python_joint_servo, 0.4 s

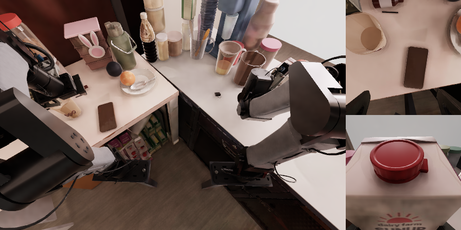R joints -6 91 21 56 51 12, 322 -385 131, 52 -84 -15, -85 -53 -2, 69. L joints 42 72 67 -64 5 10, 214 389 182, 32 16 -93, 50 -87 2, 92. Camera -79 2 558, 51 5 -86, 3 -100 -4
right.servo_j([-0.103, 1.589, 0.360, 0.985, 0.897, 0.211])
right.gripper.move(0.069)
left.servo_j([0.727, 1.258, 1.163, -1.123, 0.091, 0.182])
left.gripper.move(0.092)

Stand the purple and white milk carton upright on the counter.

right.servo_j([-0.105, 1.679, 0.331, 1.054, 0.886, 0.212])
right.gripper.move(0.051)
left.servo_j([0.515, 1.435, 0.907, -0.784, 0.035, 0.106])
